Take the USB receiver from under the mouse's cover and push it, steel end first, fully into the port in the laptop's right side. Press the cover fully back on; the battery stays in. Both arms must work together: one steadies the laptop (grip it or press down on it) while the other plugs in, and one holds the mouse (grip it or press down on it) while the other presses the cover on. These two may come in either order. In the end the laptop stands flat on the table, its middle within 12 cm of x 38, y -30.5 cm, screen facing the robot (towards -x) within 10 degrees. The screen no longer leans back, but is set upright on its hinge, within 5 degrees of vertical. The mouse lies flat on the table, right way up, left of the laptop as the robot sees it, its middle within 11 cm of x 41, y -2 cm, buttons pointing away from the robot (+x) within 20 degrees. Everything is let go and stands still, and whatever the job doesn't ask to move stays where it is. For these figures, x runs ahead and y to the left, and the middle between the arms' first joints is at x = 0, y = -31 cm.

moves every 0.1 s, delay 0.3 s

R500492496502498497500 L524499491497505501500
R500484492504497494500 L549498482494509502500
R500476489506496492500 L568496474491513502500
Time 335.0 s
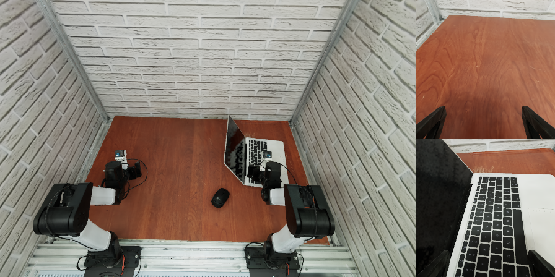C550 R569705382501551586600503498088 L408702381490547588599500512088

R500471489507495491500 L569496469490512503500
R500472489507495490500 L562502467487509504500
R500476487505494490500 L560504468486507504500
R500478486505494489500 L559501471487507505500
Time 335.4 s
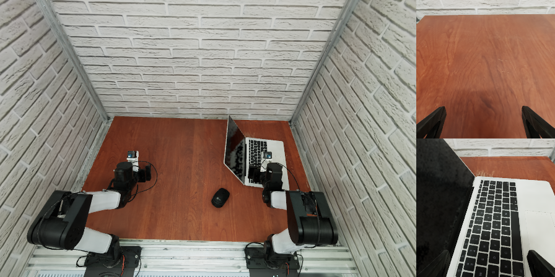C550 R569700380501547588600499500088 L427700377502550587600501497088

R500478486505494489500 L558498472488506504500
R499479486505494490500 L558497472489506505500
R499480486504494490500 L558499472488506505500
R499480486504494490500 L558503472488507506500
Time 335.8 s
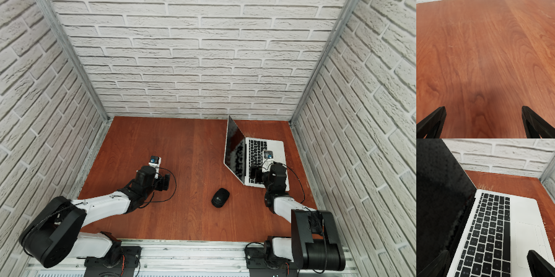C550 R569690377501540592599489504088 L452700366515561578598503479088

R498480486504494490500 L557504472487507506500
R498481485504494490500 L558503472488507507500
R498482485503493490500 L560501472488508506500
R498482485503493490500 L561501472489509506500
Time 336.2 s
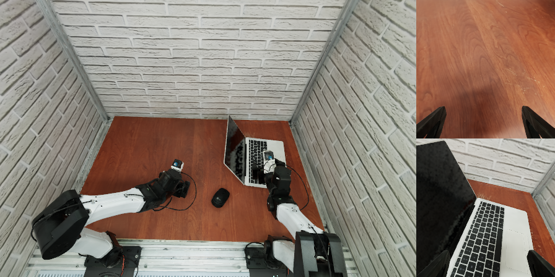C550 R569682373500532595597478508088 L475698357524569569593503464088

R498482486503493490500 L560501472489509506500
R497483488503494491500 L554503473489509506500
R497483490503494491500 L548504475489508506500
R497486493503495493500 L533505480491506506500
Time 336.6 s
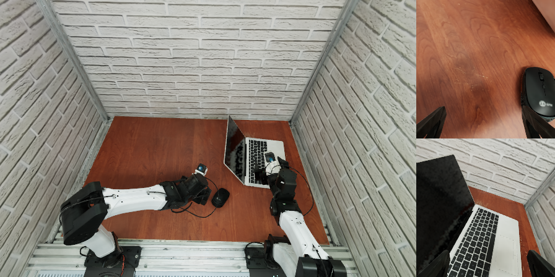C550 R569674369498526596594469511088 L499697349530576558588502452088

R498487495503496495500 L523506484492504506500
R498489497502497497500 L509506489495502505500
R498490499502498498500 L501505494496501504500
R498491500 L497505497498500503500
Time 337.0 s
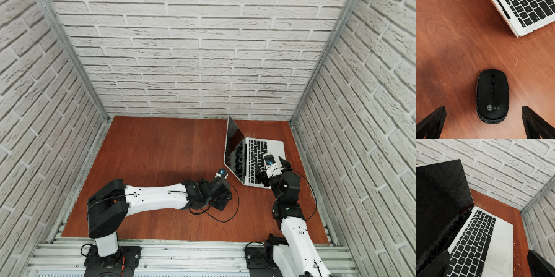C550 R569671366496524597591461514088 L516697342533581548582500443088

R499490501 L498504498
R499489501 L499502499
R499489501 L499502500
R499489501 L499502500
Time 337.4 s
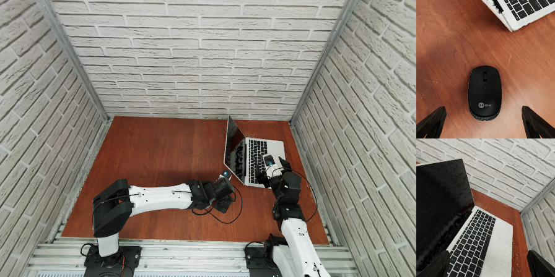C550 R569671365495524597590459515088 L518697340532583545581500442088

R499491501
R500495500
hold
hold
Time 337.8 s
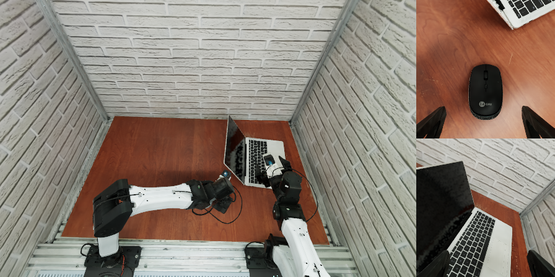C550 R568669365494523597590459515088 L517698340531584544581501442088

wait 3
L503511502500501500494
L505519504500501500494
L506524505500502500495
L505523505500502499495
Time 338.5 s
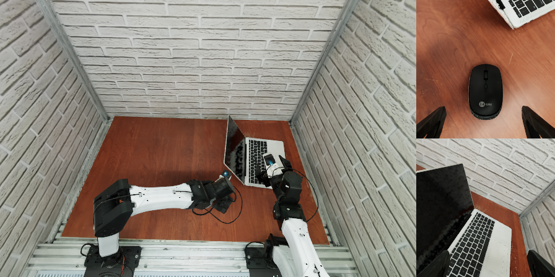C550 R568668365494522597590458515088 L518698340531584544582501442087

L504519504500502499495
L503517504
L502514504
L500513504
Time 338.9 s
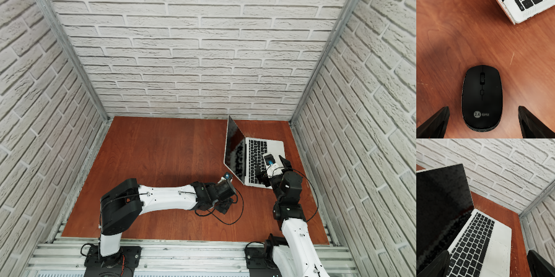C550 R568668365494522597590458515088 L520704341530585544581501442079

L498513504
L498514504
L497516504
L497515504
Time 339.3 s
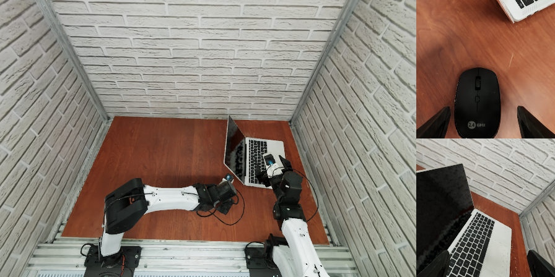C550 R568668365494522597590458515088 L521707341532584544581500441078

L496511503
L496508502
L496506502500501501494
L495506501500501501494
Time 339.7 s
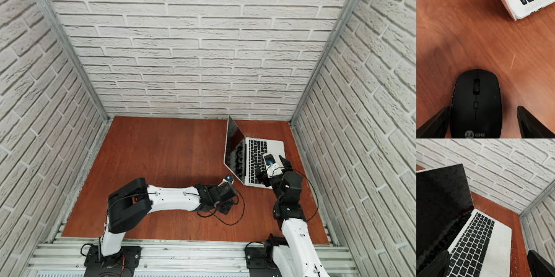C550 R568668365494522597590458515088 L522710342532584544581500441078

L495506501500501501488
L496506501500501501488
L498503501500501500488
L500500501500501500488
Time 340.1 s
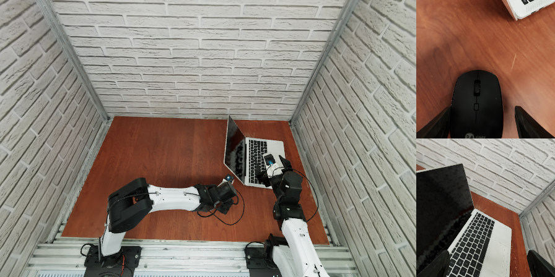C550 R568668365494522597590458515088 L522710342532584544581500441070

L501500500500501499488
L500500500500500500488
L500500500500500500494
L500500499500500500494
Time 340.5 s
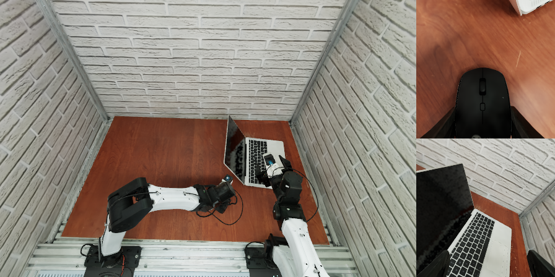C550 R568668365494522597590458515088 L521712342531584544580501440058

L500500499500500500494
L500500499500500500504
hold
hold
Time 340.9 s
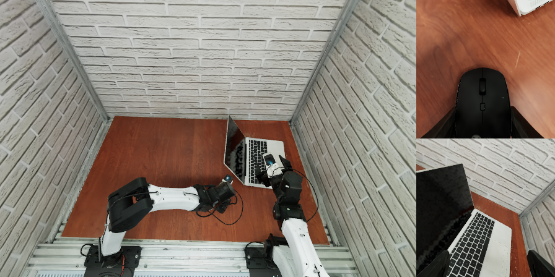C550 R568668365494522597590458515088 L521711342532584544580501440058

R489499495503494496494 L499497499
R477498491507489492494 L499493500
R467499486510484489491 L499490499
R461505484511482487494 L500487499
R461507484511481486491 L500477499
R461504484512481485494 L499467499
R462502484513481485491 L497458499499497494500
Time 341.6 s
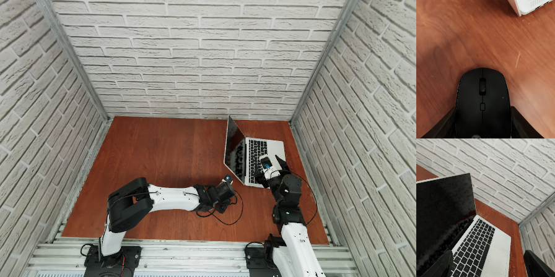C550 R563665363487516598585451519079 L521712342532584544580501440058

R461502483513481485493 L494450499499494487500
R461503482513481485490 L488445499499489476500
R461503482513481485494 L481448499497484468500
R462503482514482486491 L479452500496480462500
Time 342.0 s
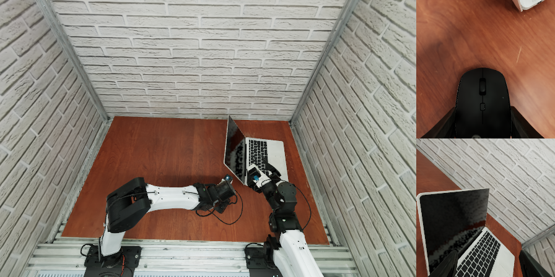C550 R551665358470508595573438528068 L519709341530586542580501440058

R463504482514482486494 L484451501496479458500
R463504481514482486491 L489448502496478455500
R463503481514482485494 L491444503496478453500
R463505481513482485491 L490442504497478452500
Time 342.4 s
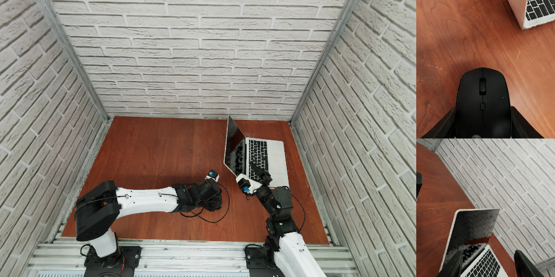C550 R539664353452501588557425532057 L509700339542579544586480453058

R463507481513482485493 L489442504497478452500
R464506481514482485490 L487442504497478452500
R464504481514482486493 L485441504497478452500
R464501481515482486491 L482440506497477452500
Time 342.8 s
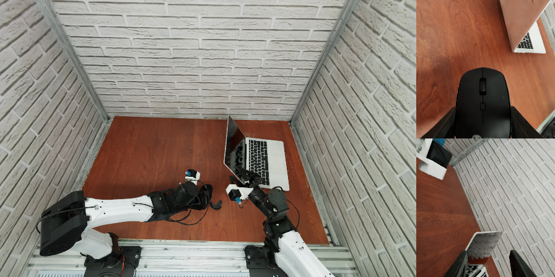C550 R528663348437498577540414531046 L501692337558564550581448473058

R463497480516482487494 L479439506497476452500
R463493481517482487491 L478439505497476452500
R464494481517482487494 L475441504497476452500
R464496481516482487491 L474442502496476452500
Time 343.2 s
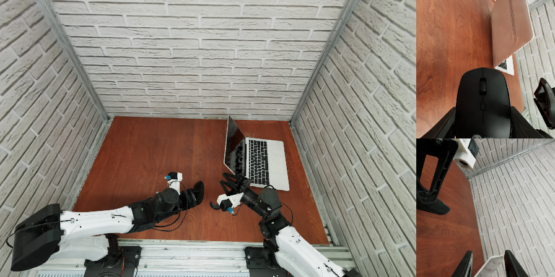C550 R517666342423501564521406528034 L494683336567543561559420492058

R464499481515481487493 L471444502496476452500
R475503486510487490500 L478453504498482463500
R487507491506492493500 L485464505499487474500
R491508492502496496500 L491474505500492483500
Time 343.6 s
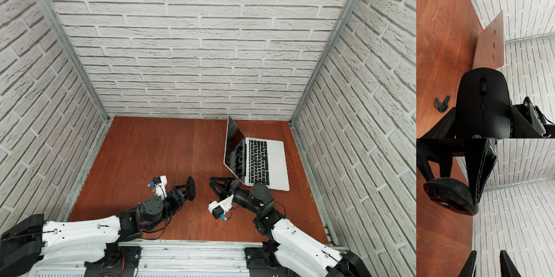C550 R505664337413503549505401516023 L487673335564522573526404506058

R488507491500497497500 L495479502501495488500
R484507491499498497500 L497481501502497491500
R484506493 L498482500502498492500
R487506497 L498484500502499493500
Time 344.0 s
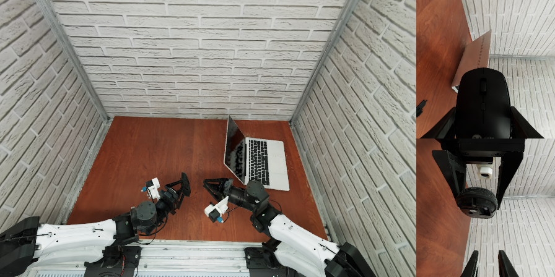C550 R500663335409505541498400508021 L483667336558511581506401510058

R489506499 L499488500501500495500
R492504501 L500492500
R494502501 L501497500
R496501501 L502499500
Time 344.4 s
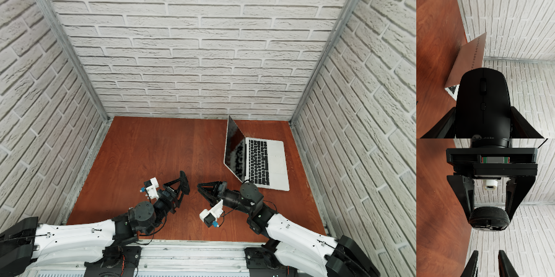C550 R495664331408507538496400509021 L482664336557507582500400509058

R497500501 L502499500
R498500501 L502499500
L502499500
R498500500
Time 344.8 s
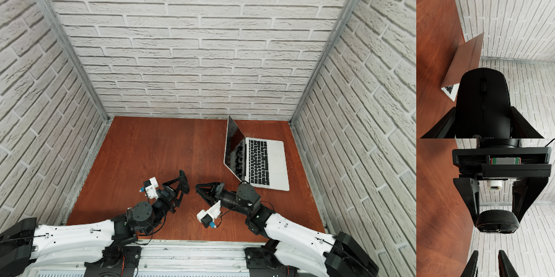C550 R494665331408508539495401510021 L482663336557506582498400508058

R498500500
hold
hold
L500502500
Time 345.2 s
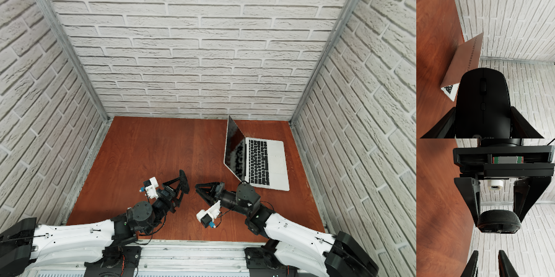C550 R494665331409508540495401509021 L482663336557505582497400508058

L500502500
hold
hold
hold
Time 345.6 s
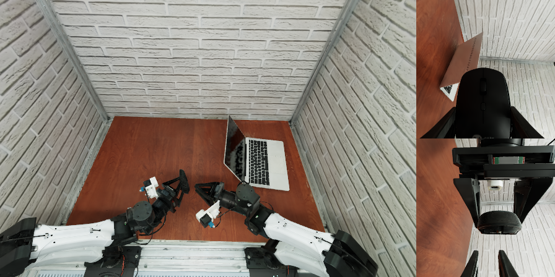C550 R493665331409508540496400509021 L482662336557505582497400508058

hold
hold
R496501498
R492501497499500501500
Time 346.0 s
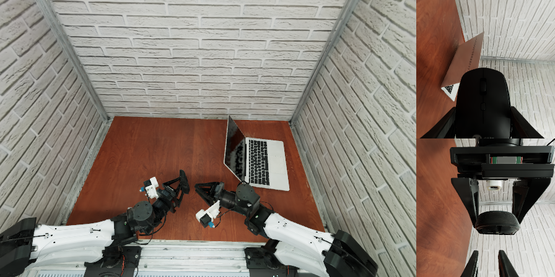C550 R493665331409507540496400509021 L482663336557506582498400508058

R489500497
R490498499
R492495500500502503500
R493492501501502504500
R493491501501501504500
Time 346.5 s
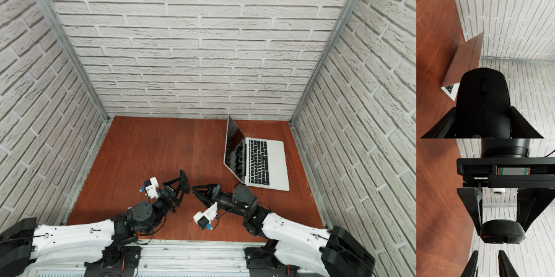C550 R491667330408509539494401510021 L482663336557506582498400508058

R492491501500501504500
R494491501500501503500
R495491500
R497491500 L502499498
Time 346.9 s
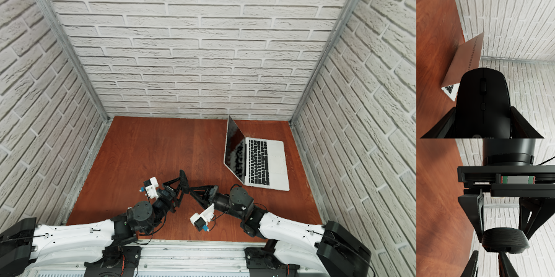C550 R488667329409508540495401509021 L482663336557506582498400508058

R497491499 L502499498
R497491499501499503500 L502499498
R497491499500499503500 L502499498
R497492499 L502500498
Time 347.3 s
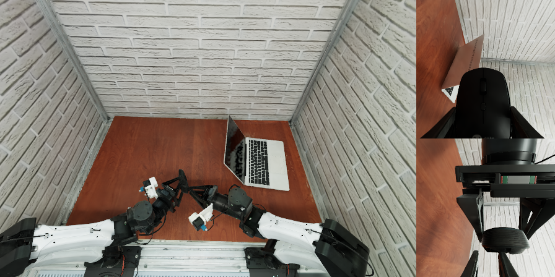C550 R488667330409508541496401510021 L481663337556506583498400508058

R498493499 L503500498
R498494500 L503501499
R498494500 L503502499
R499494499 L503501498
R499495499 L503502498
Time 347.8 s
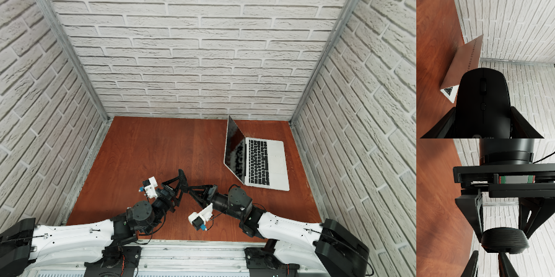C550 R488666330409507541497401511021 L481662337555505583498400508058

R499496499 L504502498
R499496499 L503502498
R499496499 L503503498
R499497499 L503503498
R499497499 L503503498
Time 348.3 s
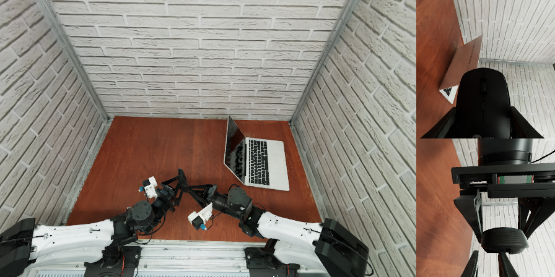C550 R487666330409507542497401511021 L481662337555505583497400508058

R499497499 L503503498
R499497499 L503503498
R499497499 L503503498
R499497499 L503502498
R499497499 L503502498
R499497499 L503502498
R500497499 L503502498
R497495499501498500500 L503502498
R495492500501497500500 L503502498
R495492500501497500500 L503503498
R496495499501497500500 L504504497
R497498498501497500500 L505507496499503503500
R498499498501497500500 L505507495499504503500
R498499498501497500500 L505507495499504503500
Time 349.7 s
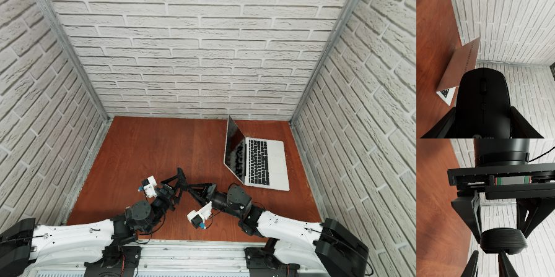C550 R487664331409506542498401510021 L480661338554503584495400507058

R498498497501497500500 L506507495499504503500
R498499497 L506508495499504503500
R498499497 L506508495499504503500
R498498497 L505506495499504503500
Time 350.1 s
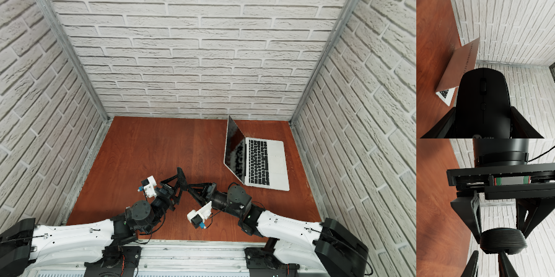C550 R487664331409506541498401510021 L480661338553503585495400507058

R498499497 L505506495499504503500
R498499497 L506507495499504503500
R498499497 L506508495499504503500
R498499498 L506508495499504503500
R498499497 L505506495499504503500
R497496499501496498500 L505507495499504503500
R496493501502495497500 L506507495499504503500
R496493501502496497500 L506508495499504503500
R497495500502497498500 L507508494499505503500
R498497499502498499500 L508509493499506504500
R498497499502498499500 L509510493498507504500
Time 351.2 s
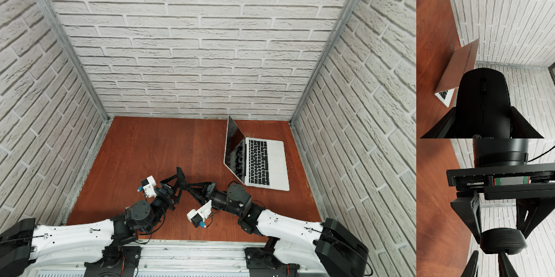C550 R486663331409507540497401510021 L480660338552502585494400506058

R498497499502498499500 L509510493498507504500
R498498499 L509510493498507504500
R498498498 L509511493498507505500
R498498498 L509511492498507505500
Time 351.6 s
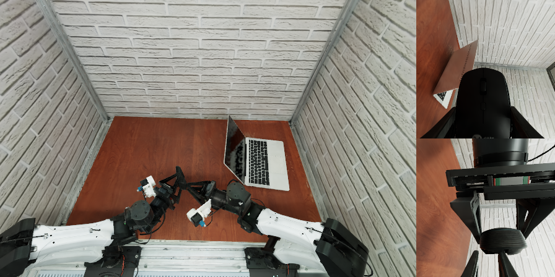C550 R486663331408508540496401510021 L479660339551501586493400506058

R498498498 L509511493498507505500
R498498498 L510512493498507505500
R498498498 L510512493498507505500
R498498498 L510512493498507505500
R498498498 L509510492498507505500
R498498498501498500494 L509510492498507504500
R498498498501498500494 L509511493498507505500
R499498498501498500490 L510511493498507505500
R499499498501498500491 L510510493498507504500
R499499498501498499493 L509509493499507504500
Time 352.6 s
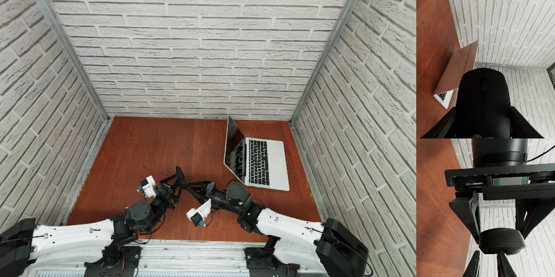C550 R486663331408508540496401510017 L479660339551502586493400506058

R499499498501498499495 L509509492499507504500
R499499498 L510509492499507503500
R499500498 L510509492498507503500
R499500498 L510509492498507503500
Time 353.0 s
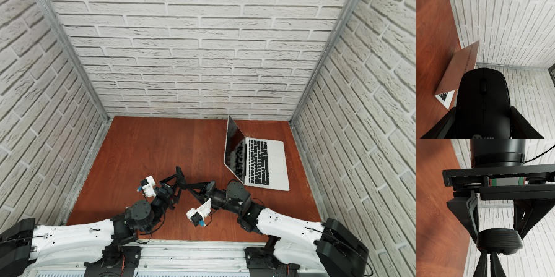C550 R486663332408508539496401510001 L479660339551503586494400506058

R499500498 L509507492499507503500
R502500500 L509508492499507503500
R506500501 L509508492499507503500
R509500503 L510509492499507503500
R512499504 L509509492498507503500
R514499505 L508508493499506503500
R516499508 L506507494499505503500
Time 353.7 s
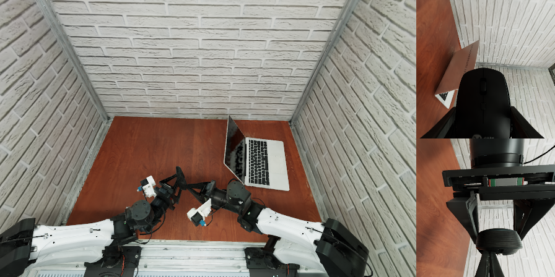C550 R486662331408508538496401510000 L479660339552503586495400506058

R515500509502502500500 L504509496499503503500
R514503510502503499500 L501506498
R513507508501503498500 L495503502
R514511507499503497500 L487499510500492499500
